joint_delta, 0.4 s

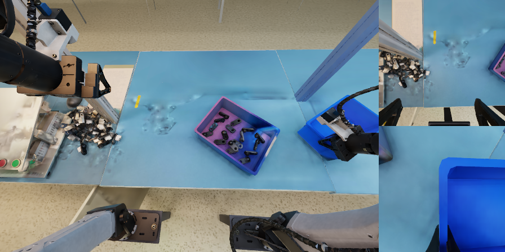R joints -50 102 67 -46 -24 -83, 276 -429 71, 40 16 -90, 56 -82 11, 6. L joints 12 76 98 -83 6 11, 276 251 320, 48 0 -88, -1 -100 -1, 93. Camera 55 3 566, 48 5 -88, 5 -100 -3

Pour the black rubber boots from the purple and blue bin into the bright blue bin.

R500521492509503502527
